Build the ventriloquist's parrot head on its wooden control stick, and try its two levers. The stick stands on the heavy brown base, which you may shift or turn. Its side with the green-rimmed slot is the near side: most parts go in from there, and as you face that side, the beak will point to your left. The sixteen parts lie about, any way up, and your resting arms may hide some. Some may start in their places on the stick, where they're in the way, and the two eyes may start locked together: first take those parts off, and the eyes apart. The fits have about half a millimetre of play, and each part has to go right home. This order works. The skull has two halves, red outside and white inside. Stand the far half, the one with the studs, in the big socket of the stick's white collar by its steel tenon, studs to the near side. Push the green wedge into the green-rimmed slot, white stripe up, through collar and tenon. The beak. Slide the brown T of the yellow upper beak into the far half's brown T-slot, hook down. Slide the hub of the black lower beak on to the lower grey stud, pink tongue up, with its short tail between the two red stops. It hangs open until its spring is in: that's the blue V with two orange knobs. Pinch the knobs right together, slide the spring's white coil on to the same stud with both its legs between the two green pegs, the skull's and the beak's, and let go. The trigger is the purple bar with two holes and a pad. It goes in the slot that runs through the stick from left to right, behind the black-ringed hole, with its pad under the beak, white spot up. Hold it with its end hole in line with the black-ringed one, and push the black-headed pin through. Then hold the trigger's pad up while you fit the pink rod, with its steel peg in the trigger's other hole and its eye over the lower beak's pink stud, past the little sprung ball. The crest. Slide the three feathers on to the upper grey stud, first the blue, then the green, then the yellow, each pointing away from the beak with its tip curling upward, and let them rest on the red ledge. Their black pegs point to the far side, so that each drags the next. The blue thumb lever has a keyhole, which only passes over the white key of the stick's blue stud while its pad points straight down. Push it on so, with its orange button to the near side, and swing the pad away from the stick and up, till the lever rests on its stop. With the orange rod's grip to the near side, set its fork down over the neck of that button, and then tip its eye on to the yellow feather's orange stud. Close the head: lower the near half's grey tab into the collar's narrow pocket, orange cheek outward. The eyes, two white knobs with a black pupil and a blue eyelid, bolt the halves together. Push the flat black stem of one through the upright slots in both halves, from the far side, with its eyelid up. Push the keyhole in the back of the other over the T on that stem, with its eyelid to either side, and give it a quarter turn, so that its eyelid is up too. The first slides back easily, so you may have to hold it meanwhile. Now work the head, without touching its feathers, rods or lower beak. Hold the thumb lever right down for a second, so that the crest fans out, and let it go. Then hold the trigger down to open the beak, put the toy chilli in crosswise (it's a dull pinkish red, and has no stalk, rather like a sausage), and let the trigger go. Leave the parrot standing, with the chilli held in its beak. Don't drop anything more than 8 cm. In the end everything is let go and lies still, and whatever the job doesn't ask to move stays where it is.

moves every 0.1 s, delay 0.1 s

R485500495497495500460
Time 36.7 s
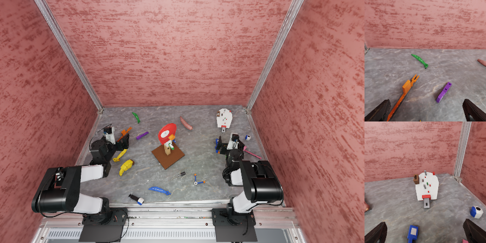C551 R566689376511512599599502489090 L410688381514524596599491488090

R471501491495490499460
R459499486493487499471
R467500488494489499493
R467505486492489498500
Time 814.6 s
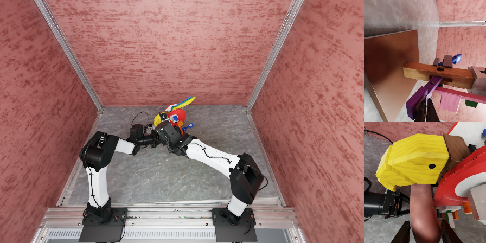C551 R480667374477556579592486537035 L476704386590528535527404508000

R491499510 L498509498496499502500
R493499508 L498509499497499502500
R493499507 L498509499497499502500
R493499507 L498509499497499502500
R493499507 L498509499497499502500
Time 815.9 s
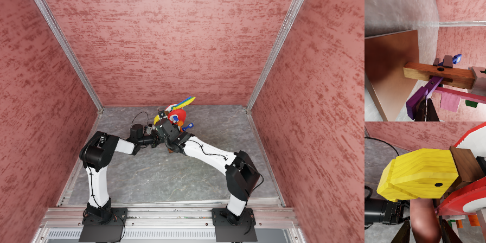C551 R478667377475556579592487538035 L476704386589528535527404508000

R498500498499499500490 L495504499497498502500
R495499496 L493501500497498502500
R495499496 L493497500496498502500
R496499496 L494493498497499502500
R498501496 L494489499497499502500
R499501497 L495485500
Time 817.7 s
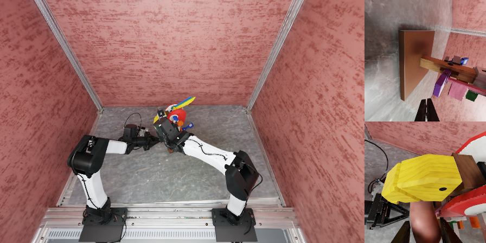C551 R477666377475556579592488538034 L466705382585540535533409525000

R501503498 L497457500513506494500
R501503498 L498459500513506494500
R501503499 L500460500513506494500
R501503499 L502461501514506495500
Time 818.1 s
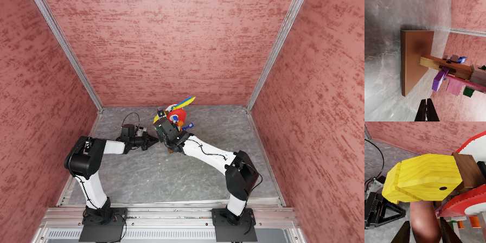C551 R477666377475556579592488538034 L463704381585540535532409526000

R501503499 L504461502514506495500
R501503499 L504460503514506495500
R501503499 L504460503514505494500
R501502499 L504460504514505494500
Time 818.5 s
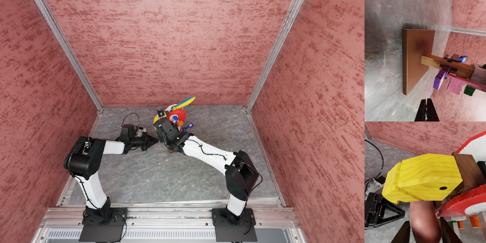C551 R477666377475556579592488538034 L463704381585540535533409526000

R501502499 L504464504513505495500
R502502500 L503474504510504496500
R502502500 L502486503506502498500
R502501500 L502492504503501499500
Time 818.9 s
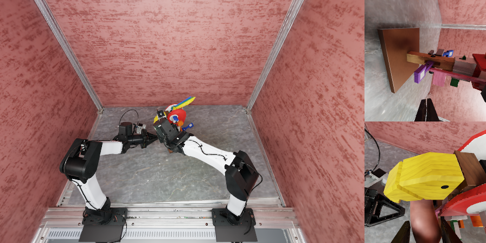C551 R477666377475556579592487538034 L463696381587534535530406516000

L501495504
L500496504
L500499502
hold
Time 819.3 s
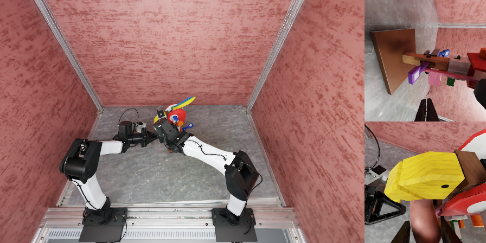C551 R477666377475556579592487538034 L464694381588531535529405513000

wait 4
R500500500500500500517
R500501500500500500517
R501502500500500499516
R500497501
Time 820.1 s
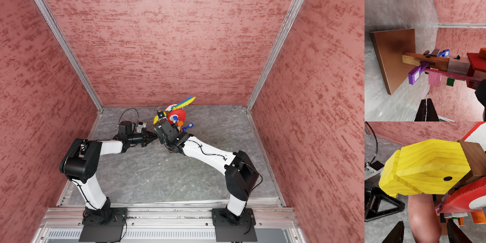C551 R478669376476558578591486539050 L464694382588531535529405513000

R502489495502501500500
R506485487501501500500
R509477482
R508471478504502502500
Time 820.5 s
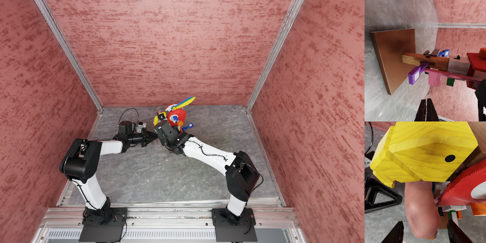C551 R480670373478561576590484539050 L464694382588531535529405513000

R505468479505502504500
R503470480505502504500
R502471482504502505500
R501471482504502506500
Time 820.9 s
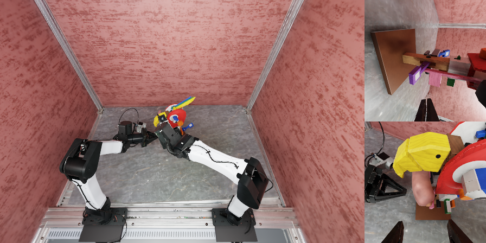C551 R481664366477560576590484540050 L464694382588532535529405513000

R500476489504502506500
R499481496504503505500
R499486502504503504500
R498488503504503503500
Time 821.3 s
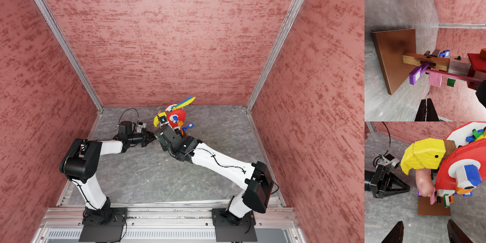C551 R482659361475560576590486540050 L464694382588532535529405513000

R497487503504502504500
R496487504504502504500
R496488503504502504500
R496488503504501504500
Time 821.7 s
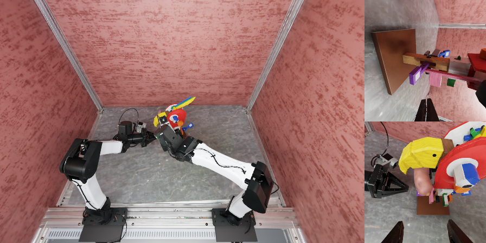C551 R483659361476559577591485539050 L464694382588532535529405513000

R496489503503500504500
R496491503502500503500
R498493502
R499495501
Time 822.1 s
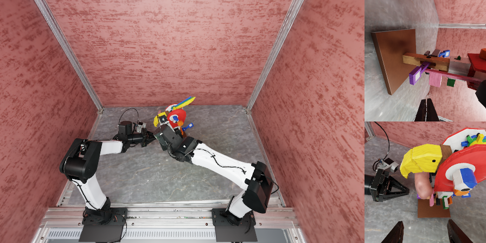C551 R482658361476557578591486538050 L464694382588532535529405513000

hold
hold
hold
R508499508499500507500 L493498497500500500540
R516497516499501515500 L487495494500500500540
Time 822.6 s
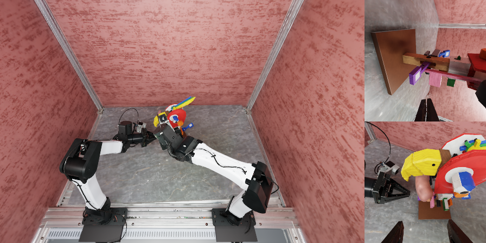C551 R481656362475556579592487538050 L464694382588532535529405513007

R520498520499500522500 L481493492500500500531
R520500521498500524500 L479492488501501500506
R510501519498497525500 L482496484
R502502517498495523500 L485501481498504499500
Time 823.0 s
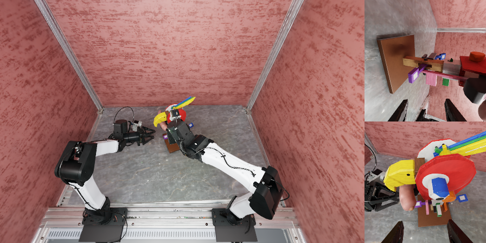C551 R489654368470551581594502534050 L459690383587532539529405512044

R500503514498494520500 L488503481497504499500
R496503507499494514500 L494504484497504499500
R496503505499495512500 L498504486498504499500
R497503505499495510500 L501504488498504499500
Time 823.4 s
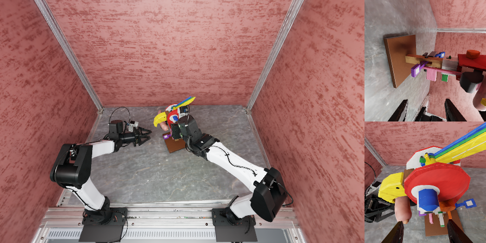C551 R492654373460544580592521534050 L454689381587532539529405512044

R501505507499497510500 L501504489498504499500
R502506507498497509500 L501504490498503499500
R501507505498497508500 L501503490499503499500
R501506505499496508500 L500502492
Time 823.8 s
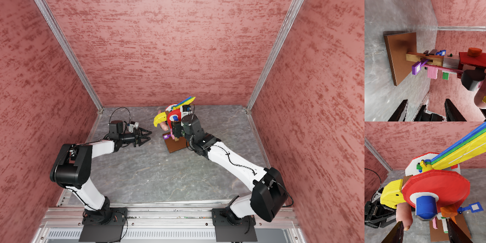C551 R492653376456541580589528534050 L454690380587532537530405513044

R501508505499497507500 L500502494
R500509502498497505500 L500500498
R498507500498497503500
R498508499498497501500
